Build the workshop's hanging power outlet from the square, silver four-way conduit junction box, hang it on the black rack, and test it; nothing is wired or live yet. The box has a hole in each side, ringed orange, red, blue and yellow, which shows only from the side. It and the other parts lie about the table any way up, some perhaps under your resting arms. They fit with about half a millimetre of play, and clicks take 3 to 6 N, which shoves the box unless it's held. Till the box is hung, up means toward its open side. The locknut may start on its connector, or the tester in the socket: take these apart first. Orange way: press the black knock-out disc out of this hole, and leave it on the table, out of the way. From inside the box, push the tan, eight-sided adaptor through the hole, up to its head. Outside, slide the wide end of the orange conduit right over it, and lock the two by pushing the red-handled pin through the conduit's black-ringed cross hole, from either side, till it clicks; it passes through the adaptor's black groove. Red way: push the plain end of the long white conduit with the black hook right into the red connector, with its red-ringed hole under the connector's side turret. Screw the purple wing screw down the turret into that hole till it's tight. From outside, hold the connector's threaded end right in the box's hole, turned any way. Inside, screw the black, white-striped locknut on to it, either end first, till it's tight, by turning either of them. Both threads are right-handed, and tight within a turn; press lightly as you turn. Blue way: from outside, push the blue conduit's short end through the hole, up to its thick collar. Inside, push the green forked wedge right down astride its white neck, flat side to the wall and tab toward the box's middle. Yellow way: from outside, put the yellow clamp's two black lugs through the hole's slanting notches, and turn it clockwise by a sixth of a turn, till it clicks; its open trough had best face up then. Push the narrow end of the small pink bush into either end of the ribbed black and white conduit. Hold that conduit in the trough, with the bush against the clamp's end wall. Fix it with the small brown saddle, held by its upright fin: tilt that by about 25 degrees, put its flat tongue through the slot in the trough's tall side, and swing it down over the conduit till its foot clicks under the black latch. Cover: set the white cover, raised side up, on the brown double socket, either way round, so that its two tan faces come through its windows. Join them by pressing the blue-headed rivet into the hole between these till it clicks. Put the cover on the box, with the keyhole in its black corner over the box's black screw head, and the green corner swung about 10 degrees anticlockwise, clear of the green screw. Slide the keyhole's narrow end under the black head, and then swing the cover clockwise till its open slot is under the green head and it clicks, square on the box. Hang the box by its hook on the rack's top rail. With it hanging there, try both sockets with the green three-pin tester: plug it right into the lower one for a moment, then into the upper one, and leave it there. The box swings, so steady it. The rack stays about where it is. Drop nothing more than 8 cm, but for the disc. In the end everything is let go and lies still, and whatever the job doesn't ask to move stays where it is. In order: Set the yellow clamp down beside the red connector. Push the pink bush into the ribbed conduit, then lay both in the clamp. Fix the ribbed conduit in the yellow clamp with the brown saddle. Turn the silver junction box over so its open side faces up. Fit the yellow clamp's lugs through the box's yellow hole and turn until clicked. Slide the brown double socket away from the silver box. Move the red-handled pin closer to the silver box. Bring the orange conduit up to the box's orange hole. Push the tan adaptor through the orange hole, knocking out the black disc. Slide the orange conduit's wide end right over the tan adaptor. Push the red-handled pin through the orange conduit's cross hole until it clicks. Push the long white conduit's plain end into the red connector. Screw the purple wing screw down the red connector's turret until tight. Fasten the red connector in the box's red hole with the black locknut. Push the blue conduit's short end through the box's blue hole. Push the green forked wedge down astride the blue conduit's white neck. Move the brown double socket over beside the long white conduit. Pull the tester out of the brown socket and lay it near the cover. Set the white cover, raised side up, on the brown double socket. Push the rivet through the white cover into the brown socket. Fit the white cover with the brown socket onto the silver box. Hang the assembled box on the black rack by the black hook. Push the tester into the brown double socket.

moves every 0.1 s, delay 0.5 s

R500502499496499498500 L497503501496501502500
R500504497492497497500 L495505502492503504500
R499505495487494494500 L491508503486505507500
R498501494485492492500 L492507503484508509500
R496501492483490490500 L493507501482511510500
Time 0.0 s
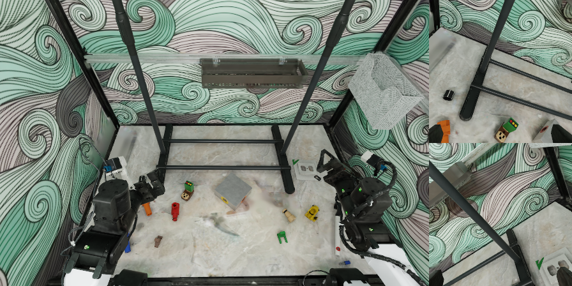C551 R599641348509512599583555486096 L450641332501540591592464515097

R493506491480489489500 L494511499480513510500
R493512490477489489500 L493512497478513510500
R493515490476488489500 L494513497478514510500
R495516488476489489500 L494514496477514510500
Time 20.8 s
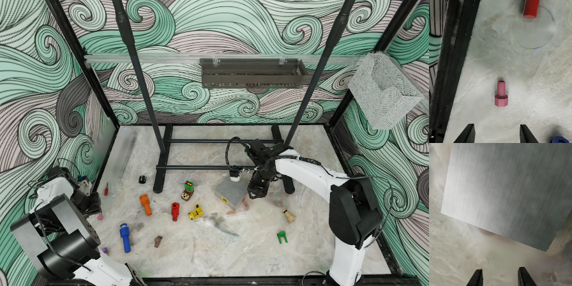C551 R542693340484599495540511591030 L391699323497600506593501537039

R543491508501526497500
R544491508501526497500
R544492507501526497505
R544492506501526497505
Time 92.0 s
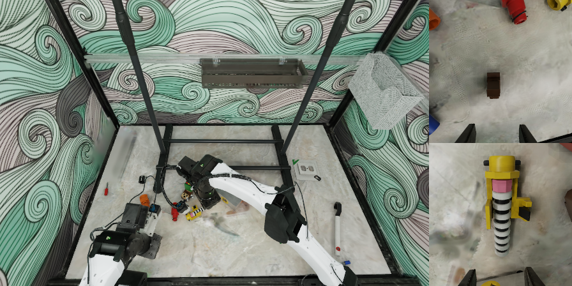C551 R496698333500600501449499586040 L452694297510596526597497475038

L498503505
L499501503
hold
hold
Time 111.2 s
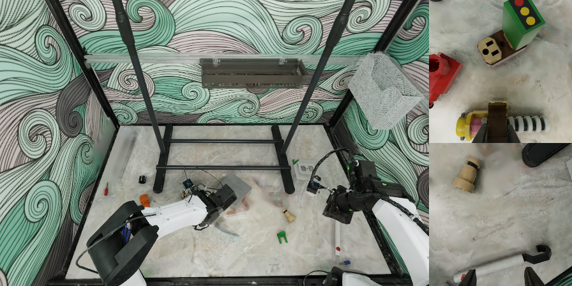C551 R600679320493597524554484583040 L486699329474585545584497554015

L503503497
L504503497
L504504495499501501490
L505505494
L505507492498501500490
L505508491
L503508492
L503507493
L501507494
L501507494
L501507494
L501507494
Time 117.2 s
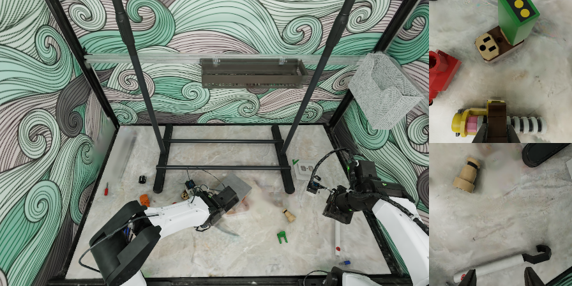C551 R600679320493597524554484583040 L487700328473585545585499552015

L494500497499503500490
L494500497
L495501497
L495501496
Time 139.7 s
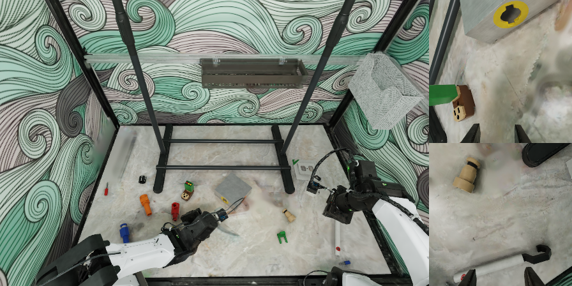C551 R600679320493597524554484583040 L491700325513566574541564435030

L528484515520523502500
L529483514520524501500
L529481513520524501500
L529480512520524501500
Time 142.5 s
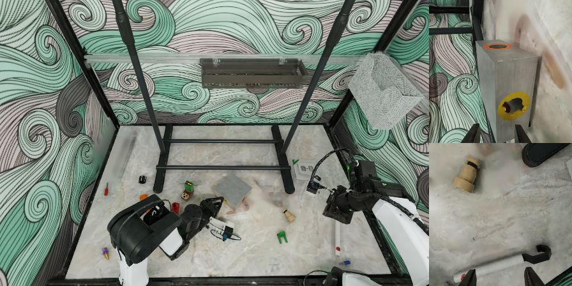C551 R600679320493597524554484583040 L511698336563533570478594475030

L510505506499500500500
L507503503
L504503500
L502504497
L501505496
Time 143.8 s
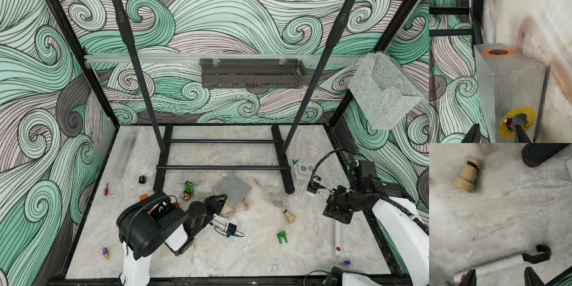C551 R600679320493597524554484583040 L514699339564533570478594475030

L500504500
L500503499
L500503499
L499503499
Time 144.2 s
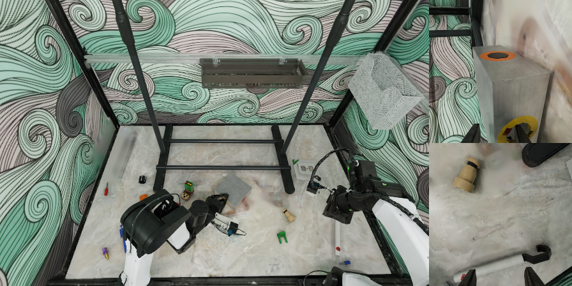C551 R600679320493597524554484583040 L516700341564532570478595476030

L499503500
L499502500
hold
hold
hold
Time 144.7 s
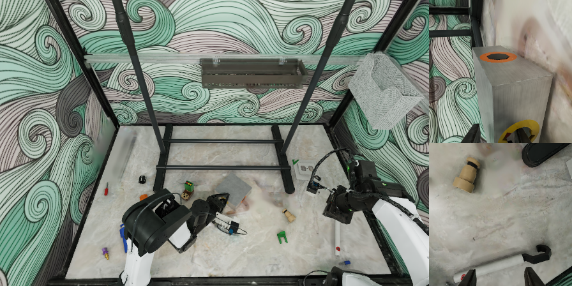C551 R600679320493597524554484583040 L516700341564533570478595475030

hold
hold
L502499501501500500494
L502500502501500500494
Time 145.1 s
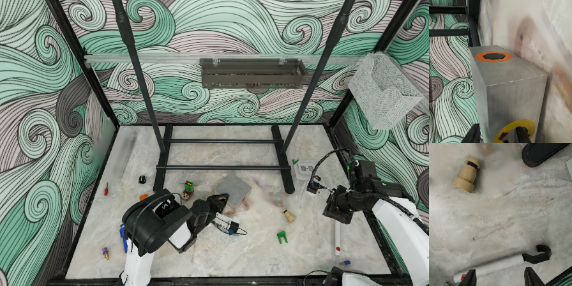C551 R600679320493597524554484583040 L516701341563534570478594474030

L502500502
hold
L501501500500500500476
L501501500500500500476
L501501500500501500479
L501500500500501501479
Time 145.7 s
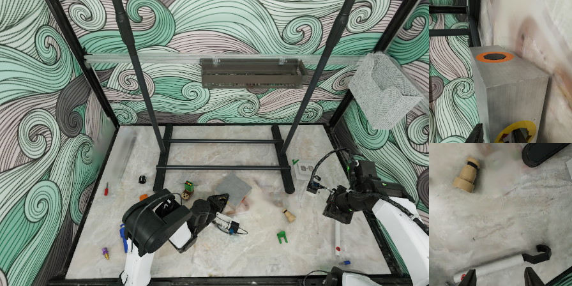C551 R600679320493597524554484583040 L516701341563534570478594475024

L500500500500501501479
hold
hold
hold
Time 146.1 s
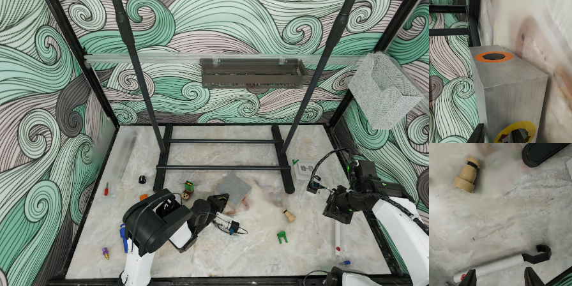C551 R600679320493597524554484583040 L517701342563534570478594474022

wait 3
L500497499497500503490
L501493499494500506490
L500490500491500508490
L499489500489500510490
L499489500488499510490
L499489500488499510490
L498490500488499510490
L497490500488499511490
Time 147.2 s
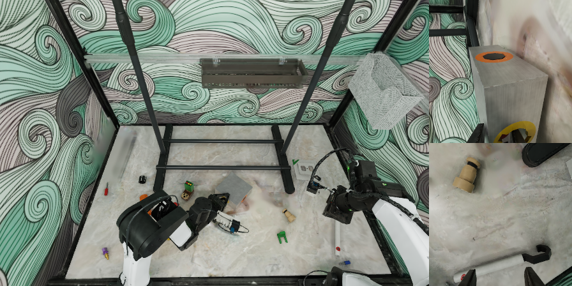C551 R600679320493597524554484583040 L517700342562538569475592471022

L497490499488499511490
L497491498488499511490
L496491498488499511490
L495492497487498511490
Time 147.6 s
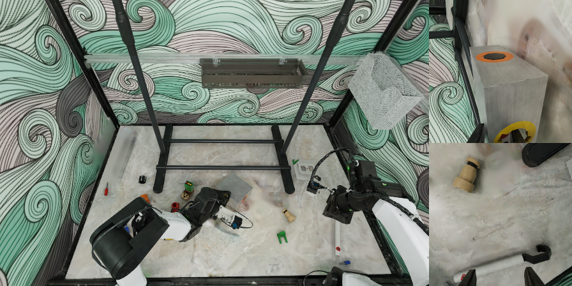C551 R600679320493597524554484583040 L517696342557552563465585461022

L494492497487498512490
L494493496487498512490
L494494497487498512490
L496495499488498511490
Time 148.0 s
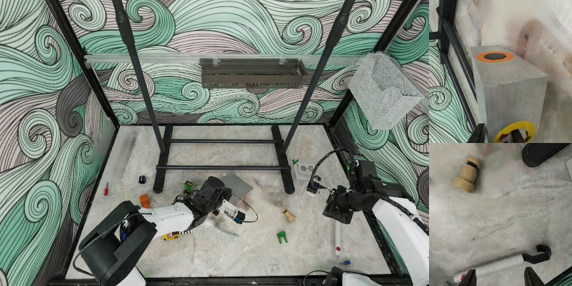C551 R600679320493597524554484583040 L518693342551565556456576452022

L497495500488498511490
L497496500488498511490
L496497499488498511490
L496497499488498511490
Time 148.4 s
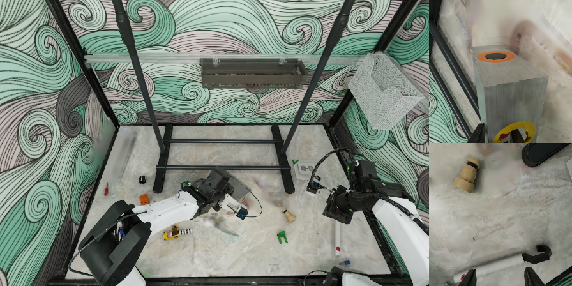C551 R600679320493597524554484583040 L518690342543578546448563443021

L495498498488498511490
L495498498487498512490
L495498497487498512490
L495499497487498512490
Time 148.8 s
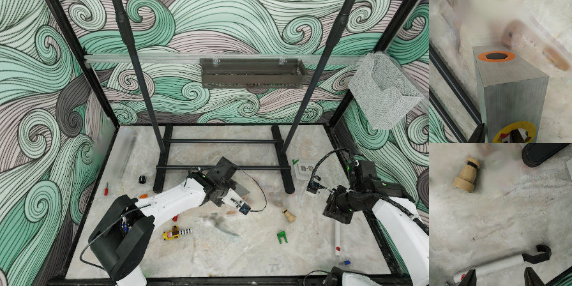C551 R600679320493597524554484583040 L518688342535586537442551436021

L494499496487498512490
L493499495487498512490
L493500494487498513490
L492500493486498513490
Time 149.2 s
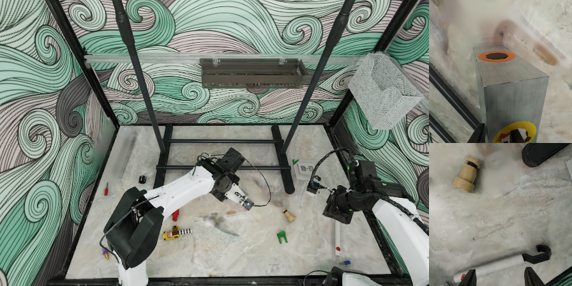C551 R600679320493597524554484583040 L518687342524594525437535431021

L492500493487498512490
L491500493488498512490
L490501491490498509490
L490501491493498507490
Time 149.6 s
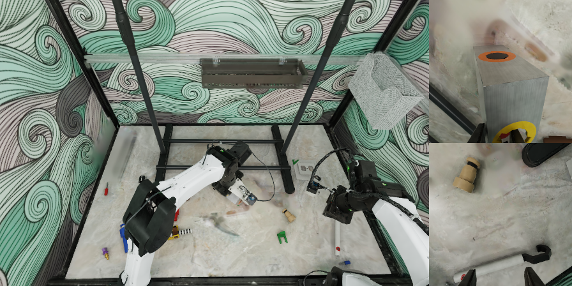C551 R600679320493597524554484583040 L518686343514598514434520428021

L490501491495498505490
L493501493496498504490
L495501496498498503490
L496501497498498502490
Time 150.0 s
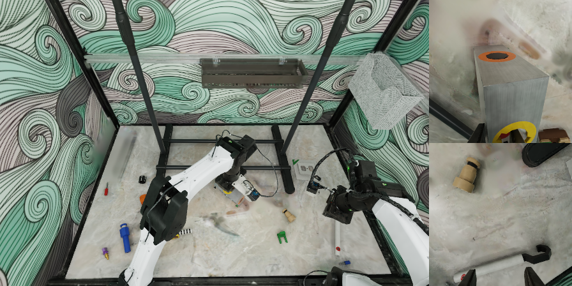C551 R600679320493597524554484583040 L519685344505600505433507426021

L497500498499498502490
L498501499
hold
hold
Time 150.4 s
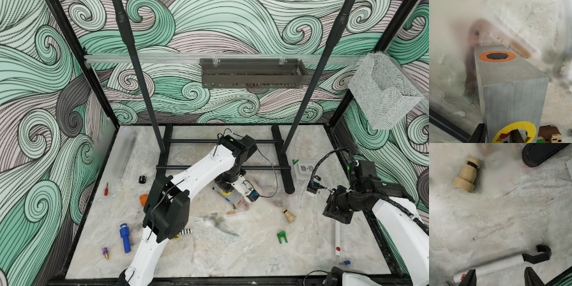C551 R600679320493597524554484583040 L517685343502600501433502426021

hold
hold
L498499499499495500490
L498498499499491500490
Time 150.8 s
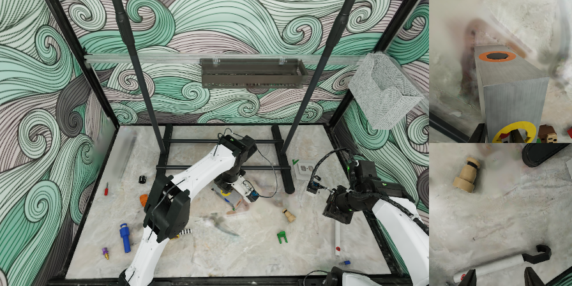C551 R600679320493597524554484583040 L517685342501600500433500425021

L498497497497485500490
L499495495497482499490
L499494495497479498490
L499493494496478498490
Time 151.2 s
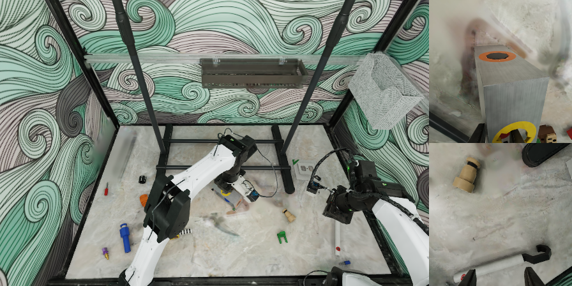C551 R600679320493597524554484583040 L517685342501600500434500425021

L499493493496477497490
L500493493496477497490
L500494494496477497490
L499494493496476497490
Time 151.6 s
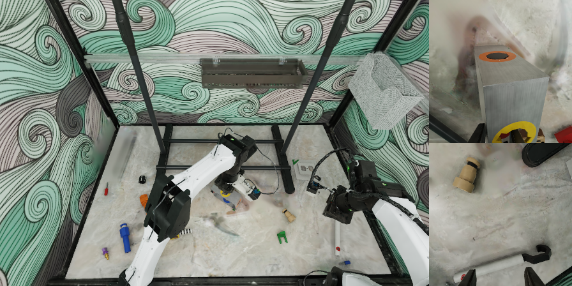C551 R600679320493597524554484583040 L516685341499600498443498418021

L499494492496476496490
L498494491496476496490
L498494490496476496490
L499494489495476496490
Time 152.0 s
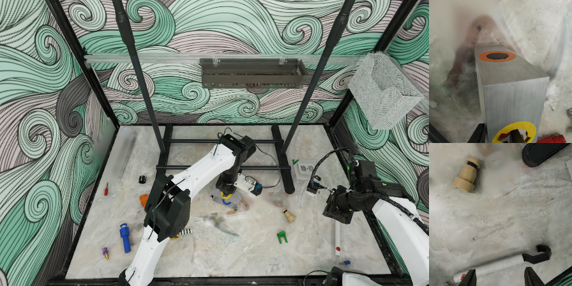C551 R600679320493597524554484583040 L516685339500600494464495407021

L500494489495477496490
L500494489495476496490
L500494488495476495490
L500494488495476495490
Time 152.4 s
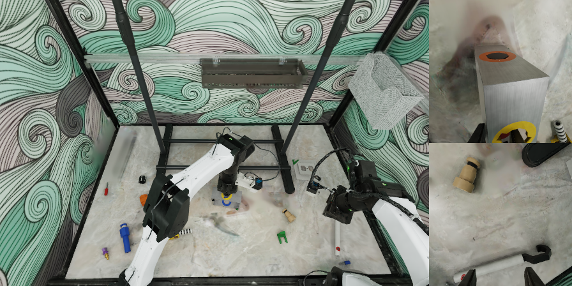C551 R600679320493597524554484583040 L516685338502600492485493401021

L501494489496476495490
L502493490496477495490
L502493490496477495490
L502494491496476494490
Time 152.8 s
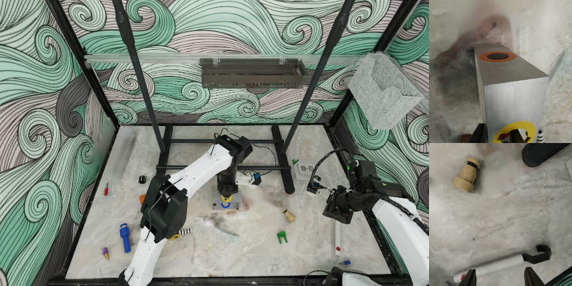C551 R600679320493597524554484583040 L515686337504599490508490401021

L502493491497476494490
L503494491497476494490
L504494492497477495490
L504494493498477495490
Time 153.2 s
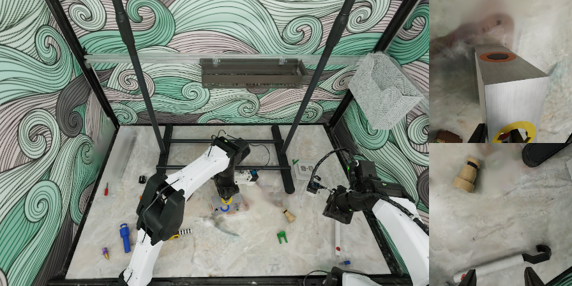C551 R600679320493597524554484583040 L514686334507599487530486406021

L503495494498477495490
L503496494498477495490
L502497495498477495490
L502498495498477495490
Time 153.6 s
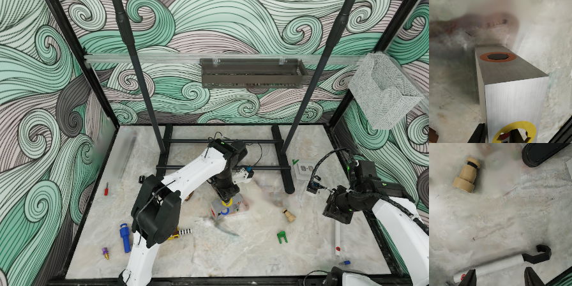C551 R600679320493597524554484583040 L514686332511598486550482415021

L501498496499478496490
L501499497499479496490
L501502499500484497490
L500504501501489498490
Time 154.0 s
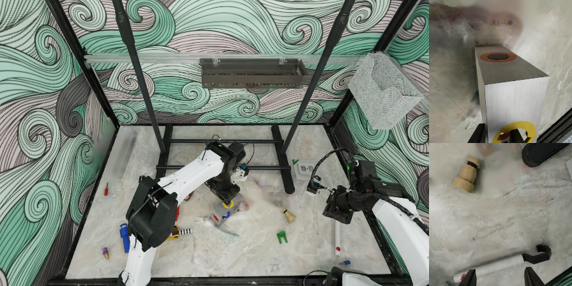C551 R600679320493597524554484583040 L514686330515598485567479429021

L500504502502493498490
L499504502502496498490
L499504503502497499490
L499504503
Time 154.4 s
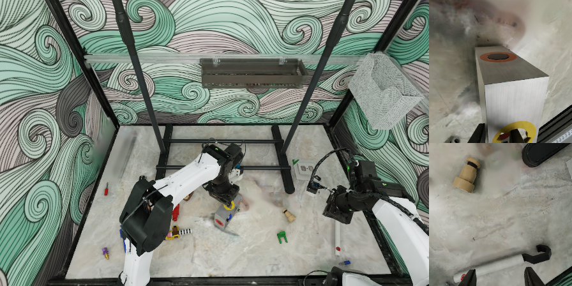C551 R600679320493597524554484583040 L514686328520597485580475445020

L499504503
L499504503
L498504502
L498504502
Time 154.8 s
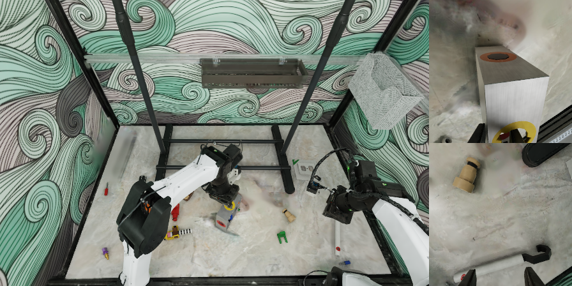C551 R600679320493597524554484583040 L515686327522596486583474451020

L498503502
L498503502
L499503502
L499503502
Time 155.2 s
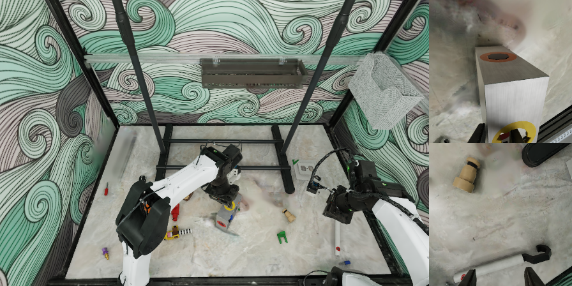C551 R600679320493597524554484583040 L515686327523596487583473452020

L499502501
L499501501
L499500501
L499499501
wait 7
L500499502
L501499502
L501499502
L501499502
L501499502
L501499502
hold
hold
L502499500
L502499499
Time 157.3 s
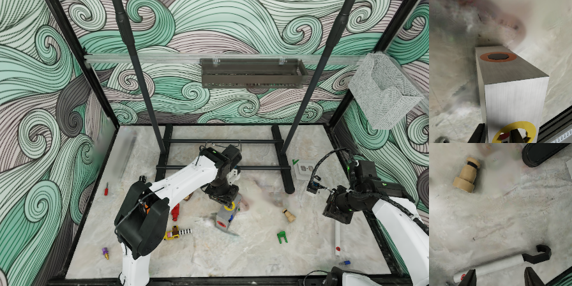C551 R600679320493597524554484583040 L515687327523596487584473452020

L502499499
L501499498
L501499499
L501499498
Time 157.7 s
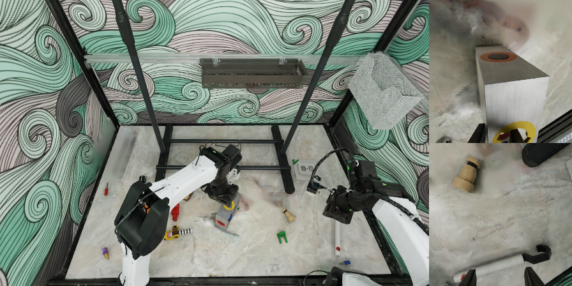C551 R600679320493597524554484583040 L514687328522597489584475452020

L501499498
L501499498
L501499499
L501499498
L501499499
hold
L501499499499500498514
L501499499499500499507
L501499499499500499505
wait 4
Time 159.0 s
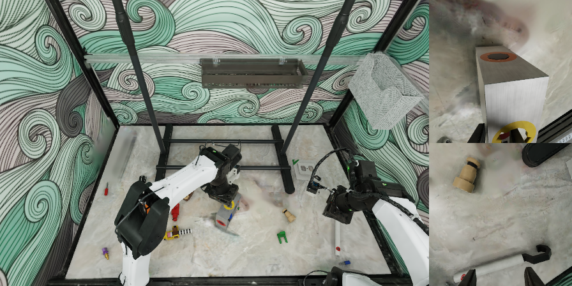C551 R600679320493597524554484583040 L514687328523597488584474452025

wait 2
L498497500
L497492501
L495485501
L494480502
L492477500
L491476499
L491483497
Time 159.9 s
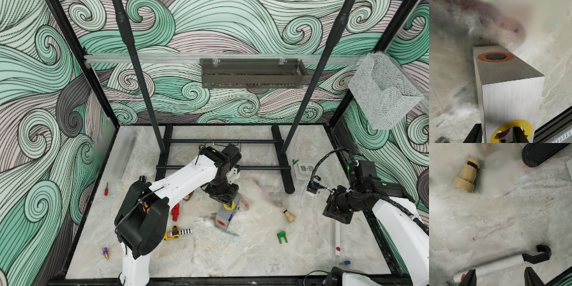C551 R600679320493597524554484583040 L515686328524596488584473452027

L492490495
L493496495
L495497496
L496497497
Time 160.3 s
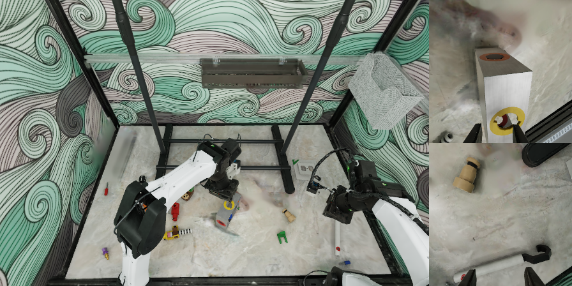C551 R600679320493597524554484583040 L515680330525596489584473452027

L496497498
L497497498
L498497499
L499497499
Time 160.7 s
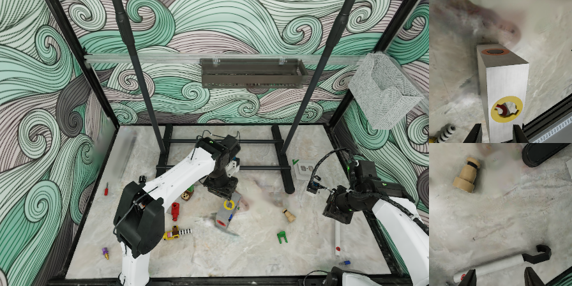C551 R600679320493597524554484583040 L514678330524596488584473453027

L499497499
L499498500
hold
hold
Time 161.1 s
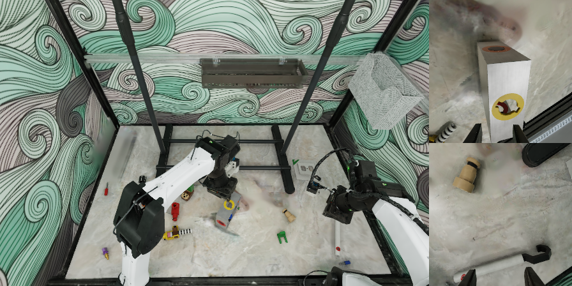C551 R600679320493597524554484583040 L513678329523596487584473453027

hold
hold
hold
hold
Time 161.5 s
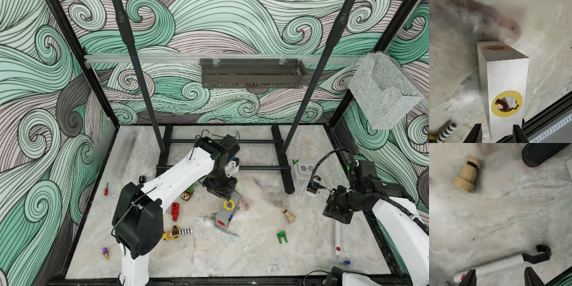C551 R600679320493597524554484583040 L513677329524596488584473452027

hold
R488502502502500504500
R476504504503499508500
R463506506505498513495
R455506508507499517495
R459503510508500516500
R457502512508500518500
R455501514509500519500
R457501513508500518500
R455500513509500519493
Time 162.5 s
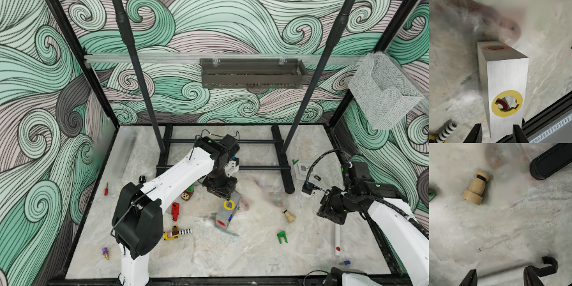C551 R594681320486596525552486584037 L513676329524596488584473452027

R454498515510501520493
R457498514510501518500
R455496516510500519500
R453495518511500520500
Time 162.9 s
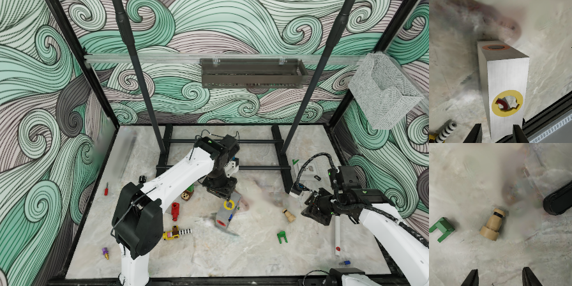C551 R581684322472592528552490585036 L513677329524596488584473452027

R456494517510500519500
R455496517509500520500
R453496518509500521500
R456495516509500520500
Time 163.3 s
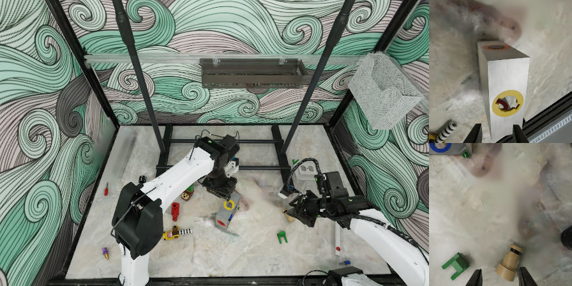C551 R569687323458585532552493585030 L513677329524596488584473452027

R458492516509500519500
R462488517510501518500
R465488516510500517500
R470489514509500515500
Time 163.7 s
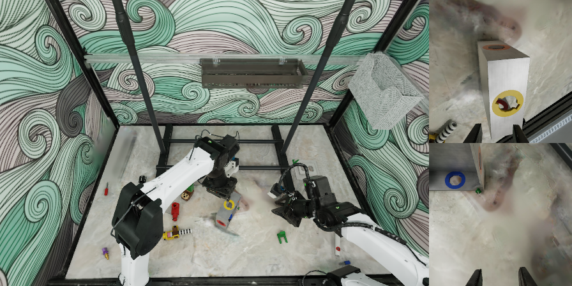C551 R556688325446576536551496586030 L513677329524596488584473452027

R476488512508500513500
R479487510507500511500
R482488508506500510500
R483491506505500509500
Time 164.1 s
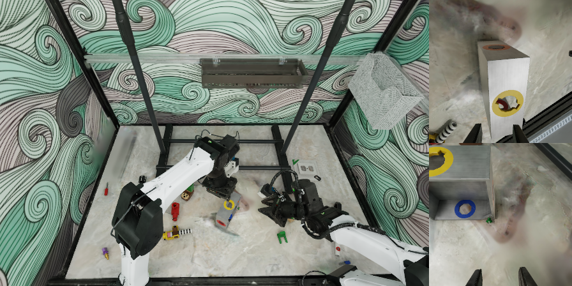C551 R545691327435566539551499586030 L513677329524596488584473452027

R485493505504500508500
R486494504504499508500
R486493505505499507500
R489493504504500506500
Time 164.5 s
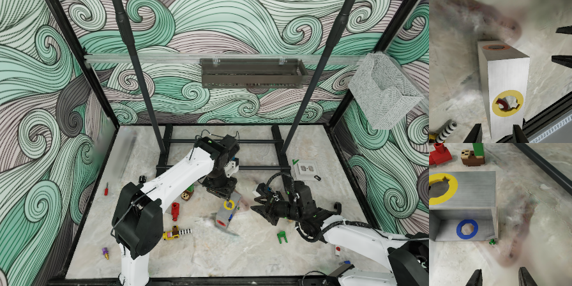C551 R539690330430558541551500586030 L513677329524596488584473452027

R492492503504500505500
R495492502503500504500
R496494502503500504500
R497495501502500503500
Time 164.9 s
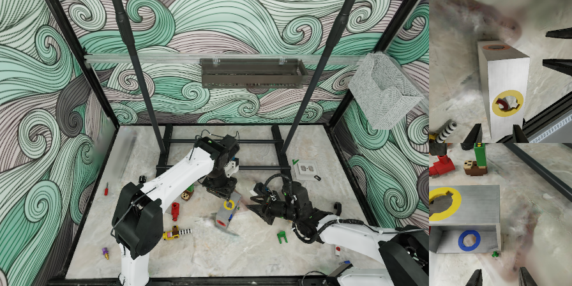C551 R536690330427554542551501586030 L513677329524596488584473452027

R497495501502500503500
R497496501
R497497500
R498499500
